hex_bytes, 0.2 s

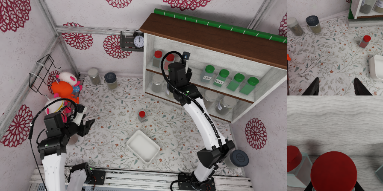R 205 557 556, 34 27 90, 93 1 -36, 42. L -272 714 342, 38 56 74, 88 1 -47, 57. Camera 982, 1 82 57, 100 -1 0

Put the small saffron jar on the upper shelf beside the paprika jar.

7F180386A800800800B2F80080080080080080060A
